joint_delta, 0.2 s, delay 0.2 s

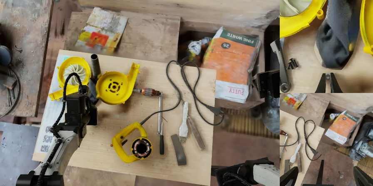R joints -12 76 98 -83 -6 -12, 277 -352 312, 48 0 -87, 3 -100 1, 94. L joints -14 102 51 -11 0 0, 374 215 14, 45 -11 -89, -25 -97 0, 9. Camera 136 59 962, 26 -6 -96, -23 -97 0

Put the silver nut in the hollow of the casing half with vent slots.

L494421536376497490495
